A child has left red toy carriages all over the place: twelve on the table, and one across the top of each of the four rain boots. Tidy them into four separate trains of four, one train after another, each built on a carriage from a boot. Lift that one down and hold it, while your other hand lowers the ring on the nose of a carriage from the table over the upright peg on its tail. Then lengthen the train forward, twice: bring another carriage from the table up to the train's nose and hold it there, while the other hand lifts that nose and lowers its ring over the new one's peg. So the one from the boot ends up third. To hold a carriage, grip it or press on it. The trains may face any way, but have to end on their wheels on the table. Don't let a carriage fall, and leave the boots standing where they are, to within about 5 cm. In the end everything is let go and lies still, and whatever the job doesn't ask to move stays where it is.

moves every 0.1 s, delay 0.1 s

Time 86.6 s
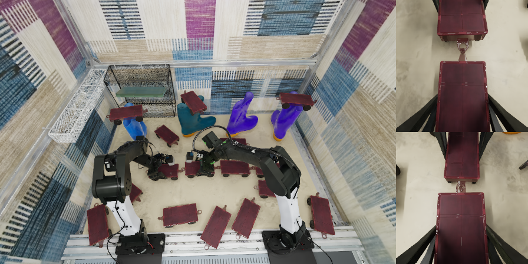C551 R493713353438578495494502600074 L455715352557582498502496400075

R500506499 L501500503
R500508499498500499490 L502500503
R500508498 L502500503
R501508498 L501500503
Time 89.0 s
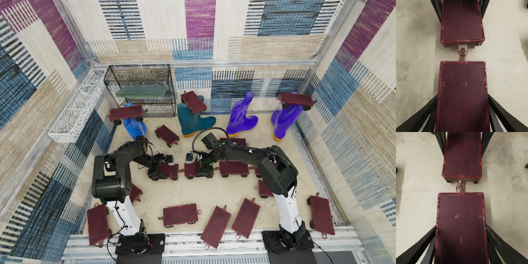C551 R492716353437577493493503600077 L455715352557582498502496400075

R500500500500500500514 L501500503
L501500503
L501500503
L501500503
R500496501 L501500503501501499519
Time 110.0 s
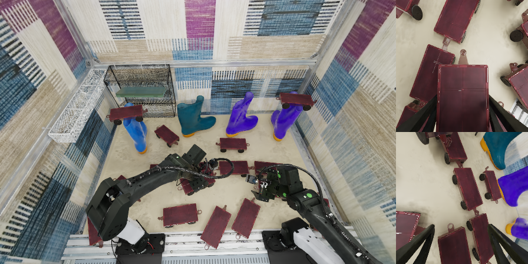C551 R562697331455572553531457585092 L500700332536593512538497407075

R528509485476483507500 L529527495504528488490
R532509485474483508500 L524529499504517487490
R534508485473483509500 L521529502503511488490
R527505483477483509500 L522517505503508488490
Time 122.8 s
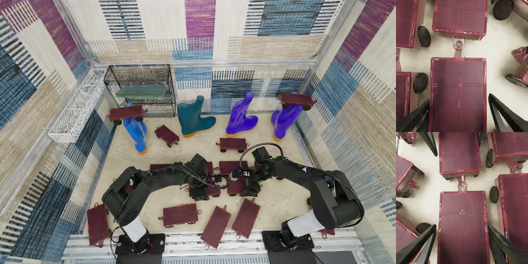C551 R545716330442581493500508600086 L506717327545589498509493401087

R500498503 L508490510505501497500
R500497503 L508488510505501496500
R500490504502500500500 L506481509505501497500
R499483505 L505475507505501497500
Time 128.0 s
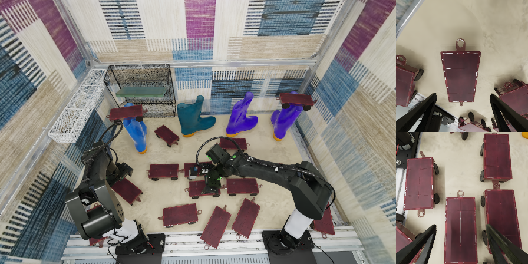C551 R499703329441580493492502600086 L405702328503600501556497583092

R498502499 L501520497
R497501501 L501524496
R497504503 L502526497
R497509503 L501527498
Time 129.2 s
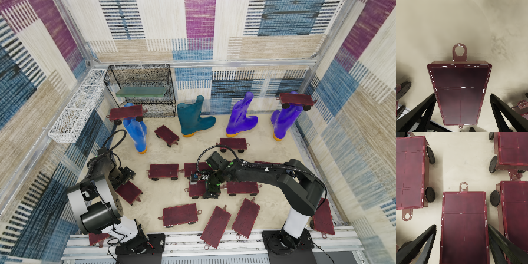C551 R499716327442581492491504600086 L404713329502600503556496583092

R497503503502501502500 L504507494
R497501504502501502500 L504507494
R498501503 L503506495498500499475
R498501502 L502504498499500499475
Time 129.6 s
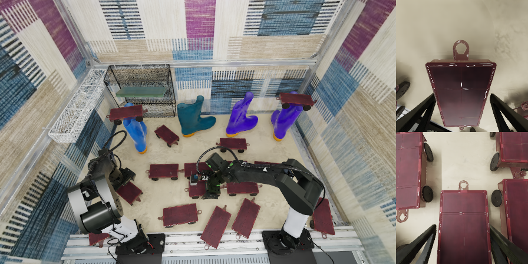C551 R499717328441581493491503600086 L405715328503600502556497583087

R498501502 L501501499499500500486
R499501502 L501501500500500500493
L501501500500500500493
L501501500500500500493
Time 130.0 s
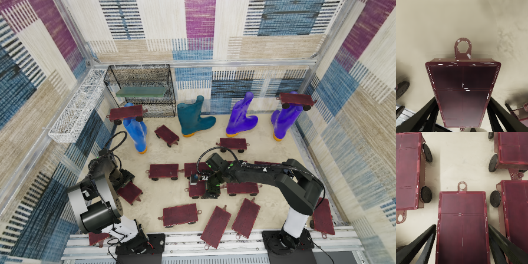C551 R499717328441580494492502600086 L405715328503600501556497583075

hold
hold
R500500500500500500481
R500500500500500500481
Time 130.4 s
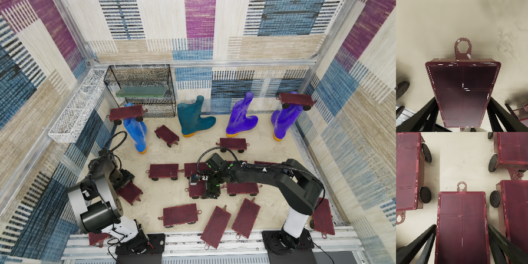C551 R499717328440580494492501600082 L405715328503600501556497583075

R500500500500500500490
R500500499499500500493
R500500499499500500493
R500500499500500500493
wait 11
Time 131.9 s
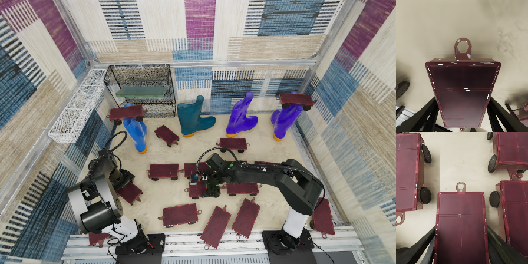C551 R498717328440580494492501600074 L405715328503600501556497583075

R501498500 L500496499
R501496500 L500490499
R501489500 L500476500501500500490
R501483500 L500462501
R501479499 L506446502502498501490
R500474500 L511436503504495502490
R499475502 L533447498503486501490
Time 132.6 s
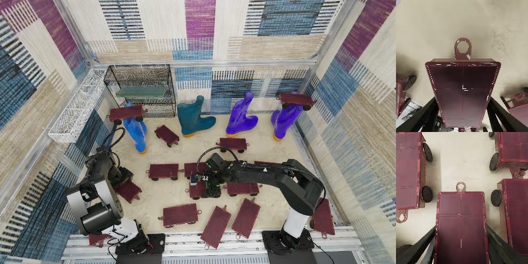C551 R500717327442581493492503600074 L405707328503600501555497583075

R496475504502500503490 L554463494501477499490
R494475507503500504490 L571481490498468497490
R493476508503500505490 L576491489497461497490
R492476508504500505490 L573498488497457498490
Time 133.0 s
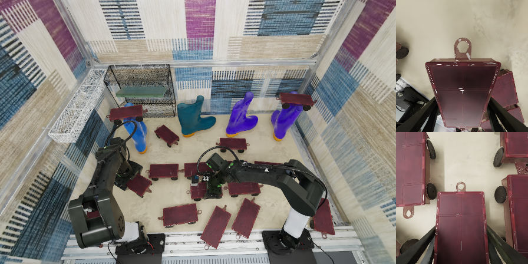C551 R501716326444582491492506600074 L423698329503600503544496590075

R492476509504500505490 L568499489498455499490
R492478508504500505490 L549509492500460500490
R494485506503500504490 L534520495501467501490
R498494503 L517531499502476501490
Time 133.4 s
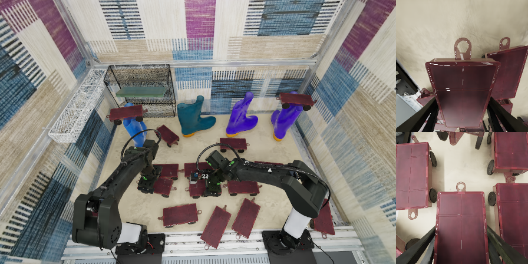C551 R499711328441581493492502600074 L445702325503600499515500599075

L509536505503484501490
L506529509504490500490
L505521511505494500490
L505508512506497499490
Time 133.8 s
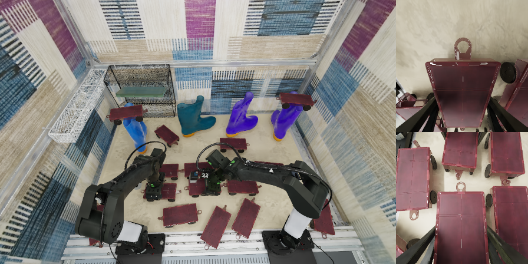C551 R499710328441580494492502600074 L448714322502600497500503600075

L503503510505498500490
L502502508504498500490
L502502508504498500490
R498501500 L502502508504498500490
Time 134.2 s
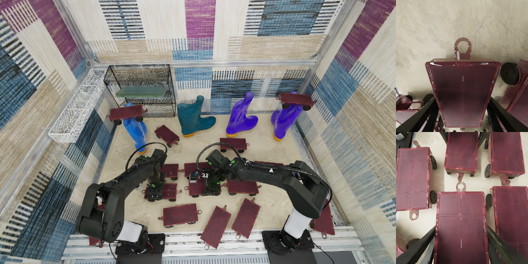C551 R499710328441580494492502600074 L449715323502600498499502600075

R497501500 L501502508504498500490
R493501500 L501502508504499500490
R488502501499501500490 L501502508504499500490
R485503502500502500490 L501502507504499500490
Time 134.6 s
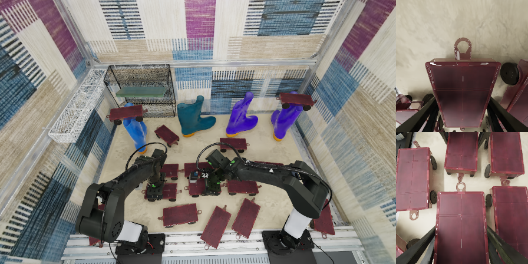C551 R498710328440580494492501600074 L449715323502600498498502600075

R483506501 L501502507504499500490
R488510500 L501502508504499500490
R492511502500503499490 L501502508503499500490
R495509504500503499490 L501502508503499500490
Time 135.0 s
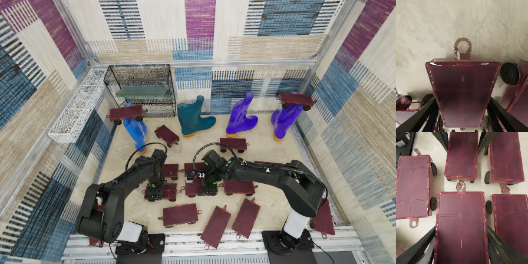C551 R494710328439579494492502600074 L449715323502600498498502600075

R497508503 L501502507503499500490
R498509502 L501502507503499500490
R498509502 L501502508503499500490
R499510501 L502502507503499500490
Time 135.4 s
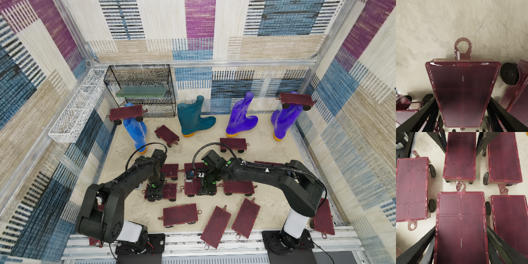C551 R494710328439579495493502600074 L449715323502600498498502600075

R499508501 L501502507503499500490
R500504501 L501502507503499500490
L501502507503499500490
L501502507503499500490
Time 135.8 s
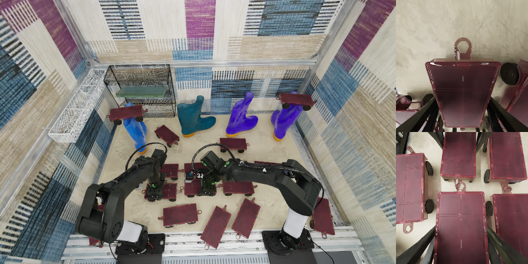C551 R494712328440580495494502600074 L449715323502600498498502600075

L501502507503499500490
L501502507503499500490
R499500498 L501502507503499500490
R499500497 L502502507503499500490
R498500494 L501502507503499500490
R498500492 L501502507503499500490
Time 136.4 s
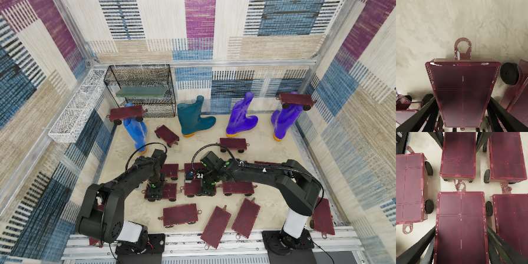C551 R493712328440580495494502600074 L449715323502600499498502600075

R499501493 L501502507503499500490
R500501494 L501502507503499500490
R502502496 L501502507503499500490
R503502497 L501502507503499500490
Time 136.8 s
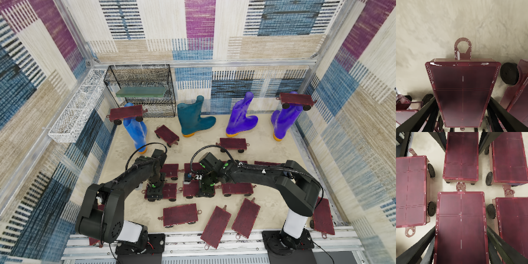C551 R492712327440580495494501600074 L449715323502600499498502600075

R504502497 L501502507503499500490
R504502497 L501502507503499500490
R504502497 L501502507503499500490
R504502497 L501502507503499500490
R503500498 L501502507503499500490
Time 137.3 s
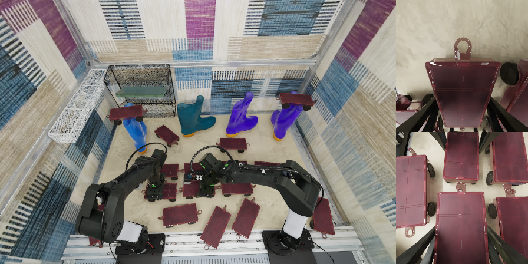C551 R492712327440580496494501600074 L449715323502600499498502600075

R501498499 L501502507503499500490
R500496500 L501502507503499500490
R500496500 L501502507503499500490
R500496500 L501502507503499500490
R500497500 L501502507503499500490
R500497500 L501502507503499500490
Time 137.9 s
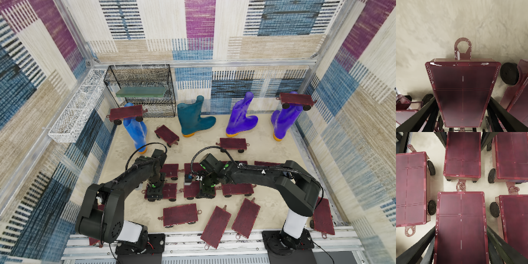C551 R493713326441580495494502600074 L449715323502600499498502600075

R500498500 L501502507503499500490
L501502507503499500490
L501502507503499500490
L501502507503499500490
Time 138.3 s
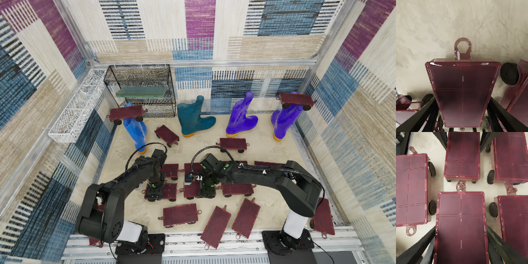C551 R493712326440580495494502600074 L449715323502600499498502600075

L501502507503499500490
L501502507503499500490
R499501500 L501502507503499500490
R499502501 L501502507503499500490
R499504501 L501502507503499500490
R500505500 L501502507503499500490
R500506500499500499490 L501502507503499500490
R500508500 L501502507503499500490
R500508500 L501502507503499500490
R500510500498500498490 L501502507503499500490
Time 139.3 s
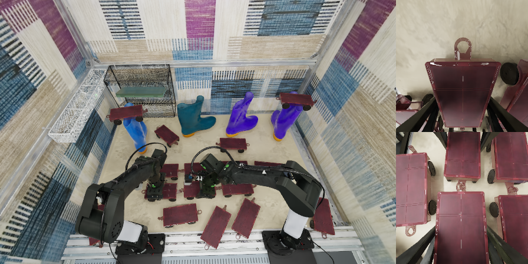C551 R493713326440580495494502600074 L449715323502600499498502600075

R500512500498500497490 L501502507503499500490
R501513499498500497490 L502502507503499500490
R501515499498500497490 L501502507503499500490
R501515499497500496490 L501502507503499500490
R501516499497500496490 L501502507503499500490
R501516499498500496490 L501502507503499500490
R501514499498500497490 L501502507503499500490
R501513499498500497490 L501502507503499500490
R501513499498500497490 L501502507503499500490
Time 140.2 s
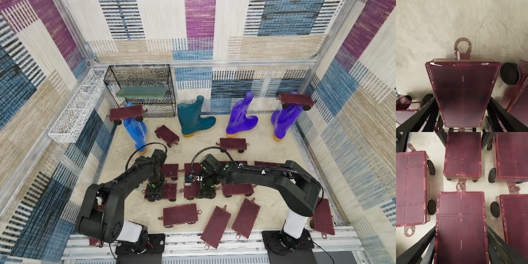C551 R493713326441580495494502600074 L449715323502600499498502600075

R501511499498500497490 L501502507503499500490
R502508499498500497490 L501502507503499500490
R502504499 L501502507503499500490
L501502507503499500490
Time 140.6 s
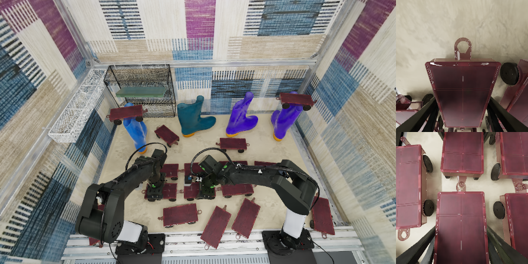C551 R493716326442581494495503600074 L449715323502600499498502600075

L501502507503499500490
L501502507503499500490
L501502507503499500490
L501502507503499500490
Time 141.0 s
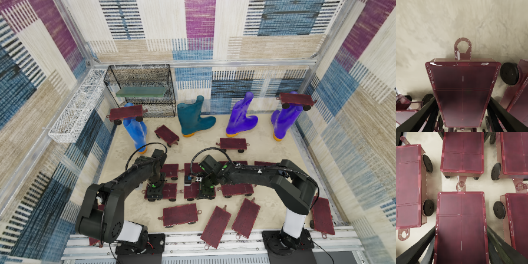C551 R493716326442581494495504600074 L449715323502600499498501600075

L501502507503499500490
R501501499500500500519 L501502507503499500519
R501501499500500500519 L501502507503499500519
R500500500500500500514 L501501507503499500514
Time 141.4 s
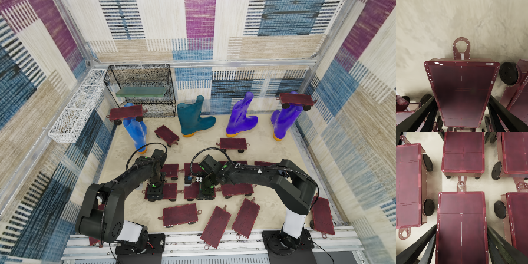C551 R493717326443582493495504600085 L449715324502600500498500600086

R498499501 L500498503
R498498502 L499497500
R497498502 L499497499
R497495502 L500496499
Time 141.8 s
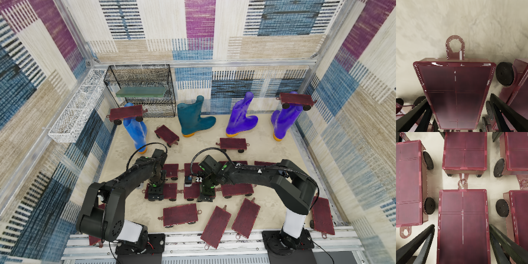C551 R494717325444582493495505600092 L449716325502600502497498600093

R497492503502500503500 L500495500
R497482503502500503500 L500489500
R497473503503500504500 L500482500
R495464503502500503500 L500468500502501500500
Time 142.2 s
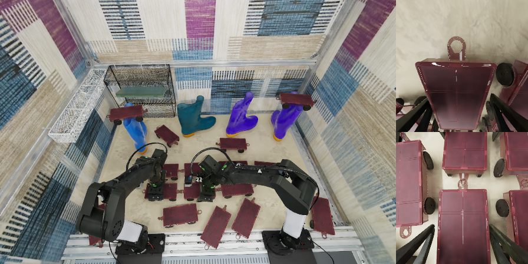C551 R494717325444582493495505600092 L449715325502600502497498600093

R493457502501500502500 L498458499503502499500
R475457502 L484457490503508501500
R462463498501501502500 L469461481502515504500
R444477495 L449477467499525508500
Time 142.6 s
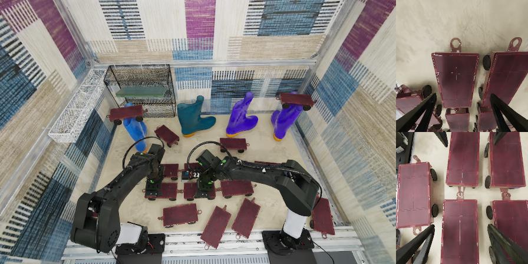C551 R488706327441581494494503600092 L448705326503600508500492600093

R435496495499504499500 L436489460498534510500
R435508497498505497500 L434500456496540511500
R439508499498507498500 L437505456495543511500
R446501501499507499500 L446504463496545510500
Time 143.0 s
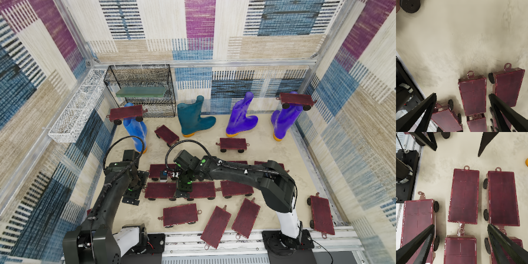C551 R466703325440580495493502600092 L427700316496599510520491598093

R450497503500506500500 L450504468497544509500
R463498502500505499500 L455503473498543507500
R475502502499504498500 L457503477499542506500
R491506501498504497500 L459502481501542504500
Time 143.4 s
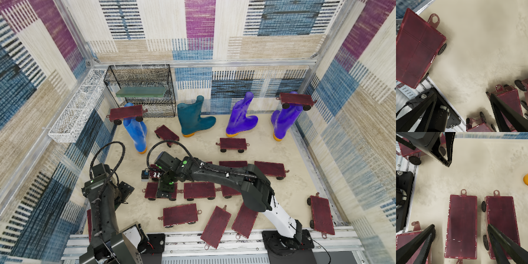C551 R448701325438579497496500600092 L409701304491599508548497588093

R498505501499503497500 L459501484504542504500
R502504501499502498500 L456500486506543504500
R500502501 L452498487508544505500
R499501501 L456495493509540506500
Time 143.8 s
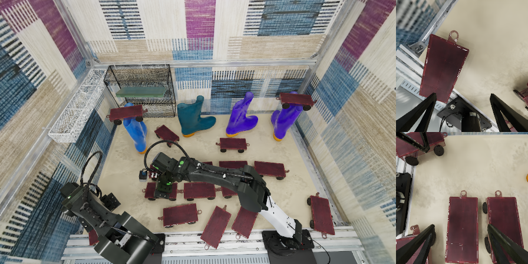C551 R447703325440580498498502600092 L396703293494599509569498572093

R499501501 L460491500510536509500
R498501501 L474491507510527508500
R498501501 L484491510508519507500
L490492511507512505500
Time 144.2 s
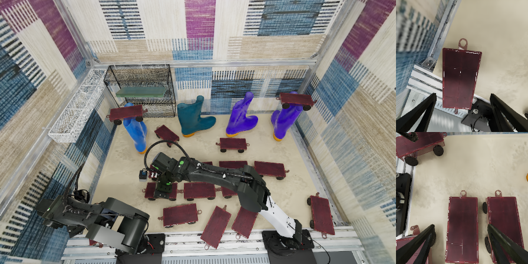C551 R447703325440580498499502600092 L387703290496599514586496551093

L491492511507508505500
L491492510507505504500
L491492509506504504500
L492493507505502503500
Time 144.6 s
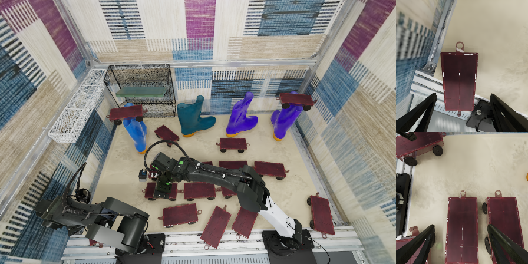C551 R447703326440580498499502600092 L386703291495598517589497545093

L495496505503501502500
L498499503
hold
hold
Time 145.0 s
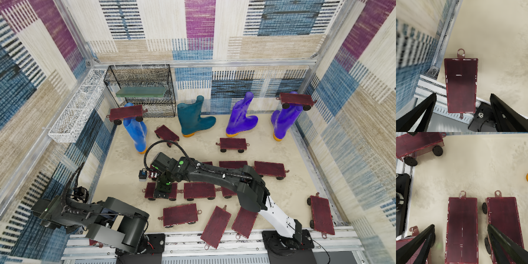C551 R447703326440580498499502600092 L385701292493598521590497543093

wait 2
R500504500 L500504499
R500508501500501500500 L499508499
R500518501500502500500 L499516498
R499528501 L501524497
R500535501 L503528497
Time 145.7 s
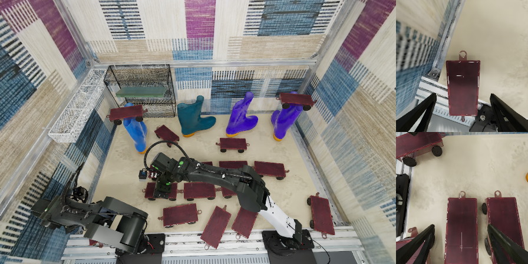C551 R447704326440580499500502600092 L384703293492597521590498543093

R499535501 L502527497
R498528501 L501524498
R498521501 L501522498
R498512501 L501519498
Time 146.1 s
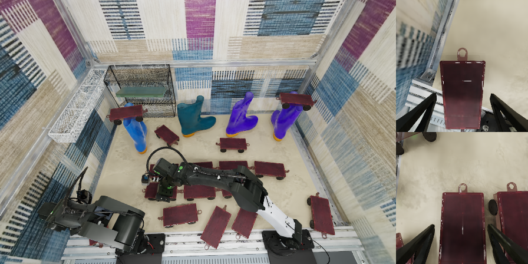C551 R447714326442581498501502600092 L384710292493598521590497544093

R499508501 L501517498
R499506501 L502512498
R501506500 L504510498
R502507500 L505507498
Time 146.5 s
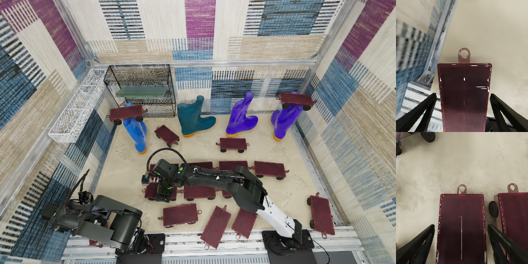C551 R447715326440580499501502600092 L383713293492597521590498544093

R502507499 L506507498
R502505499500501500475 L506507497
R501502500500501500475 L507507497
R500500501500501500486 L506505497
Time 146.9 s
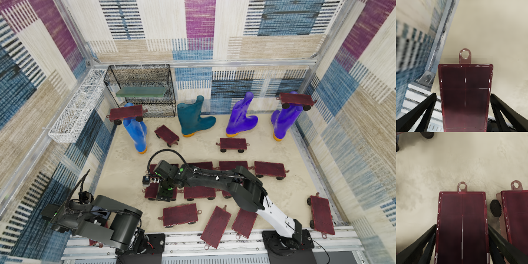C551 R447717326440580499501502600078 L383714293492597521590498544093

R500500500500500500493 L504503498
R500499500500500500493 L501501499
R500499500500500500493
L501500499500500500474
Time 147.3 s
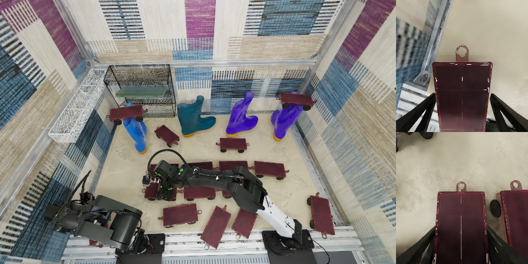C551 R447717326440580499502502600074 L384715292493598521590497544093

L501500499500500500474
L500500499500500500487
L500500500500500500493
L501500500500500500493
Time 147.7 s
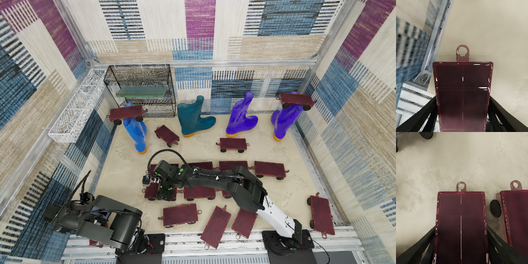C551 R447717326440580499502502600074 L384715292493598521590497544075

L501500500500500500493
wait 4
R500497500 L500496500
R500495500 L500492500500500501490
R500489500500500502490 L499479500
R500482499 L498465501
R501479500 L497451503500498502490
R501476500500500503490 L497444506500496502490
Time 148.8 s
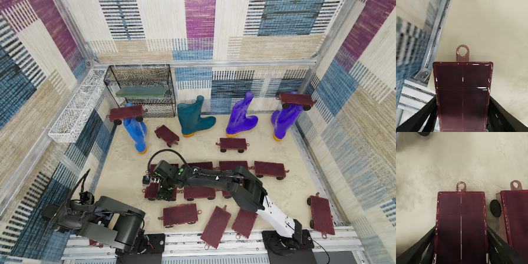C551 R447717326440580499502502600074 L386712292494598521590496544075

R500476500500500503490 L503456515500485500490
R500476499500500503490 L510471523500475498490
R500476499500500503490 L515486531500464496490
R500476499500500503490 L511491534500455497490
